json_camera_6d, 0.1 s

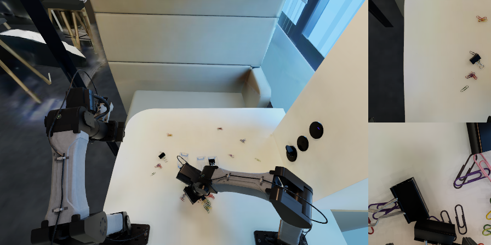R 48 317 792, -12 51 85, 80 -45 39, 53. L -271 42 648, 2 19 98, 100 2 -2, 92. Camera 846, 1 -63 -78
{"right": {"position": [0.048, 0.317, 0.792], "rotation": [-0.585, -0.730, 0.354, 0.801, -0.453, 0.391], "gripper": 0.053}, "left": {"position": [-0.271, 0.042, 0.648], "rotation": [0.019, -0.982, 0.190, 1.000, 0.016, -0.019], "gripper": 0.092}}

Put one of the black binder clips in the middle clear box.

{"right": {"position": [0.048, 0.321, 0.800], "rotation": [-0.578, -0.732, 0.360, 0.807, -0.449, 0.383], "gripper": 0.054}, "left": {"position": [-0.271, 0.042, 0.648], "rotation": [0.019, -0.982, 0.188, 1.000, 0.016, -0.018], "gripper": 0.092}}
